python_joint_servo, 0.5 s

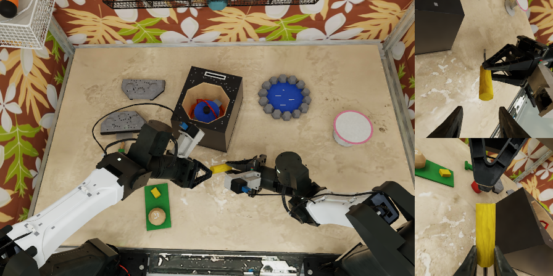R joints 36 94 22 52 -29 -52, 254 -14 93, 36 88 -32, 78 -10 62, 19. L joints -32 76 46 -24 31 -15, 231 58 134, 14 -70 -70, -51 -66 56, 46. Camera 3 0 866, 40 6 -91, 3 -100 -5
right.servo_j([0.634, 1.632, 0.381, 0.901, -0.514, -0.900])
right.gripper.move(0.019)
left.servo_j([-0.559, 1.327, 0.802, -0.416, 0.538, -0.260])
left.gripper.move(0.046)

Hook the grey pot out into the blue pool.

right.gripper.move(0.000)
left.servo_j([-0.556, 1.322, 0.809, -0.419, 0.551, -0.249])
left.gripper.move(0.045)
